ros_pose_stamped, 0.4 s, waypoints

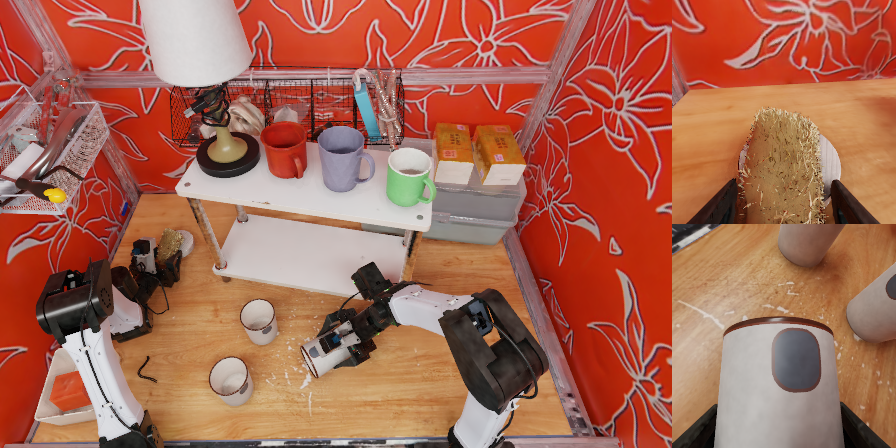R 214 -39 44, -20 71 -68, 83 49 26, 73. L 496 409 28, 98 -17 -14, -17 -99 0, 65. Camera -126 -55 882, 64 0 -76, -1 -100 -1
right_pose: {position: {x: 0.2141, y: -0.0388, z: 0.0445}, orientation: {x: -0.411, y: -0.819, z: -0.296, w: 0.270}}
right_gripper: {position: 0.0732}
left_pose: {position: {x: 0.4964, y: 0.4091, z: 0.0283}, orientation: {x: 0.753, y: -0.065, z: 0.652, w: 0.056}}
left_gripper: {position: 0.0655}

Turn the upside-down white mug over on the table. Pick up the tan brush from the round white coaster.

right_pose: {position: {x: 0.2142, y: -0.0320, z: 0.0408}, orientation: {x: -0.408, y: -0.810, z: -0.309, w: 0.285}}
right_gripper: {position: 0.0625}
left_pose: {position: {x: 0.4964, y: 0.4091, z: 0.0283}, orientation: {x: 0.754, y: -0.065, z: 0.652, w: 0.056}}
left_gripper: {position: 0.0660}
